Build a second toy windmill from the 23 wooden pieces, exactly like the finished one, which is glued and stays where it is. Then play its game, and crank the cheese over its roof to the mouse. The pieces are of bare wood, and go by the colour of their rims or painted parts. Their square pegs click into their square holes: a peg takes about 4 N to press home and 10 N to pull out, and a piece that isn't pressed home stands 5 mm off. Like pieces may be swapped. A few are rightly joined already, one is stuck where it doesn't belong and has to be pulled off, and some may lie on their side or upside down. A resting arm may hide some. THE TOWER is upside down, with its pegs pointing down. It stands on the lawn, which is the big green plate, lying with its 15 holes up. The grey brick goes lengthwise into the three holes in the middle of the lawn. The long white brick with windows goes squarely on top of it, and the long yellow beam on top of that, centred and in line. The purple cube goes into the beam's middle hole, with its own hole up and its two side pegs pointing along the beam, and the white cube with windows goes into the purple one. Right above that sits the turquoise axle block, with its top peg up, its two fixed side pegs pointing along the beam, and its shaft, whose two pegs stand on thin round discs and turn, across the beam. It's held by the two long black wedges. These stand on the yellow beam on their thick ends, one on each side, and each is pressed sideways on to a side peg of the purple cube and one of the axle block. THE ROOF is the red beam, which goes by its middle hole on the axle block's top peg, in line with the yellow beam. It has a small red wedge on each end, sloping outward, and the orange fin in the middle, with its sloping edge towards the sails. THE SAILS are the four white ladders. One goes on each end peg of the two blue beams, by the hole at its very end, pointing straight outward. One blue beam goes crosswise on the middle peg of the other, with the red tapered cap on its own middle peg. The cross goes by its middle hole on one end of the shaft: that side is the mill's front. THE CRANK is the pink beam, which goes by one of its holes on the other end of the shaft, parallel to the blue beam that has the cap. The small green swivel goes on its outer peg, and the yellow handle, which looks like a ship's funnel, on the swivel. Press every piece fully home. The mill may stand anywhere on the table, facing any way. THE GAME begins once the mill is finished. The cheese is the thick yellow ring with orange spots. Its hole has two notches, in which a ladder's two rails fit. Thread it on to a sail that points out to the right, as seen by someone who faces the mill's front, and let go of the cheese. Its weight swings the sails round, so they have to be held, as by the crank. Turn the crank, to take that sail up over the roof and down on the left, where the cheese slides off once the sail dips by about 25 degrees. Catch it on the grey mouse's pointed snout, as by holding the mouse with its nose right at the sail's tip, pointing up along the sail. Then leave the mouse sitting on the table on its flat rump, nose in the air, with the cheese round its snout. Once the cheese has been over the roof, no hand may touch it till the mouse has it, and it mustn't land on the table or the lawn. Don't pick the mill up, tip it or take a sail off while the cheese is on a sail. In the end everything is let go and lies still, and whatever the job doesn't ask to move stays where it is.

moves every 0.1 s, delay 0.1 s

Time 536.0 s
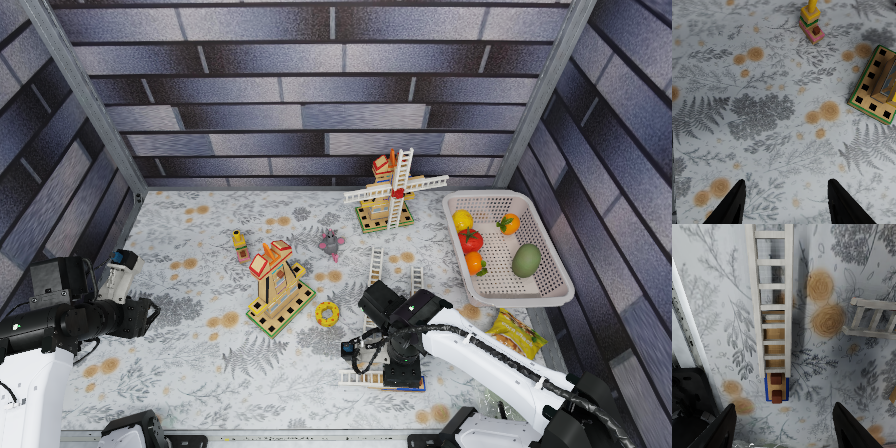C551 R533699315498600502504498600066 L406670334510582557598501482057

R504501495498500498500 L500502500
R505501495498500498500
R505501495498500498500
R505501495498500498500
R504501495498500498500
R504501495498500498500
R504501496
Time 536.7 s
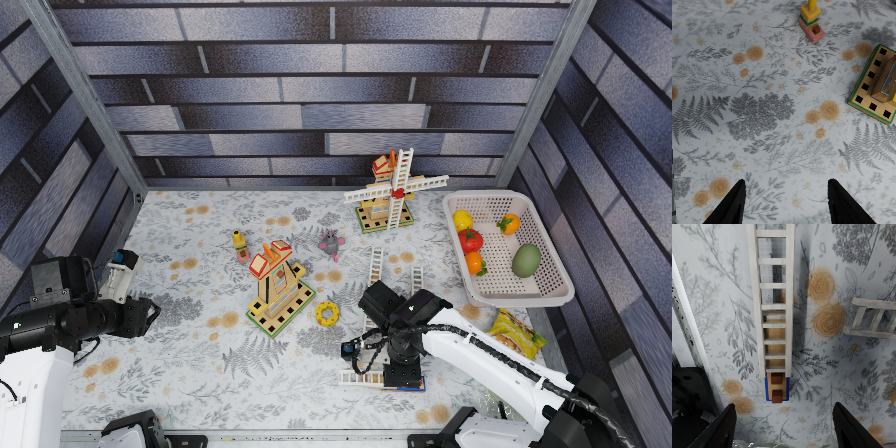C551 R533699315498600501504499600066 L406671335510582556598500482057

R504501496
R504501496
R503510495
R503518493499499499500
R502524495
R498522499
R495518504502500502500
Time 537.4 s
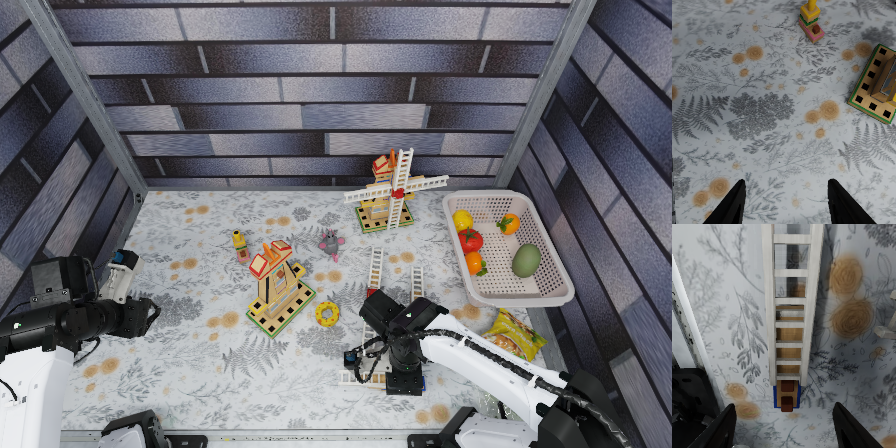C551 R535706312501600498503502600066 L406671335510582556598500482057

R495512504502500502500
R496510504
R496509503
R497510502
R498511501
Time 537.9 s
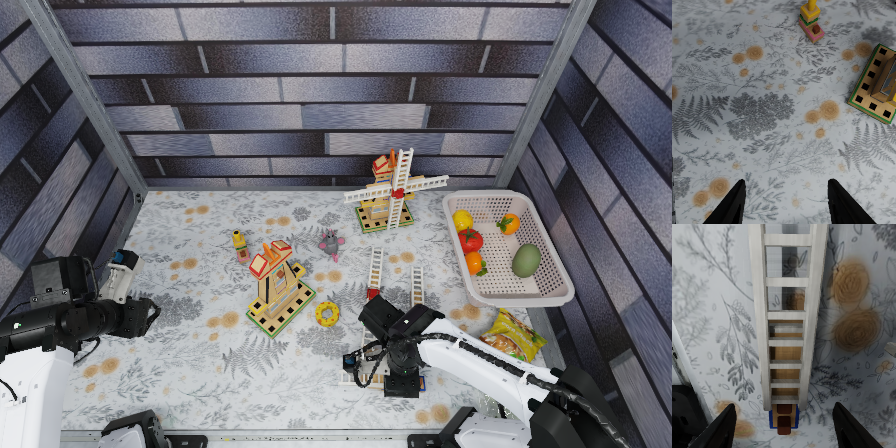C551 R534710313499600500503500600066 L406671335510582556598500482057

R498511501
R498511501
R498508501
R498505501
R498502501
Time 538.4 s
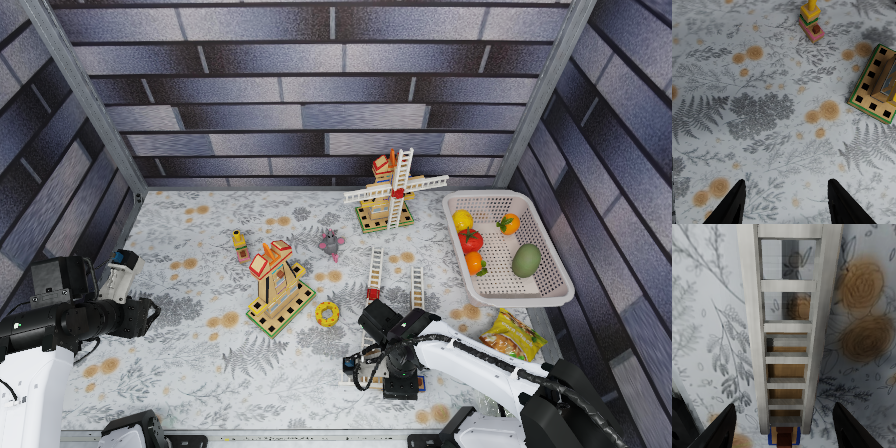C551 R534714313499600500503500600066 L406671335510582556598500482057

R499502500
R500502499
R500502499
R500502499
hold
hold
R500502499
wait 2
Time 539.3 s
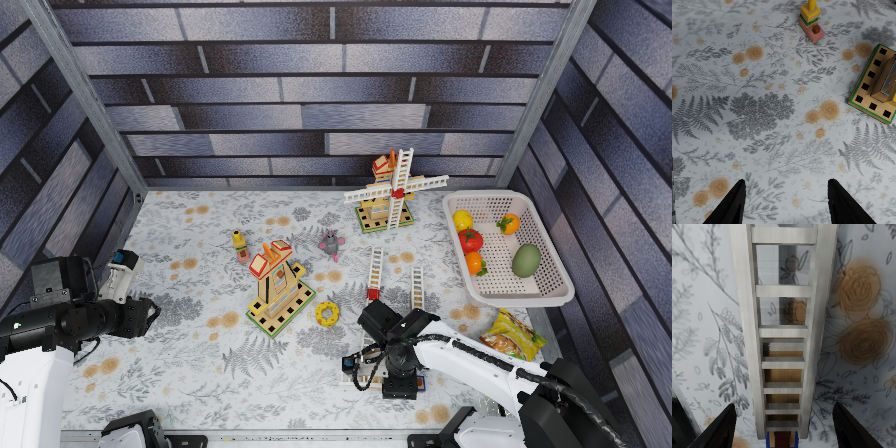C551 R534714313499600500503500600066 L406671335510582556598500482057

hold
hold
hold
R500500499500500500460
R500500499500500500460
R500500499500500500460
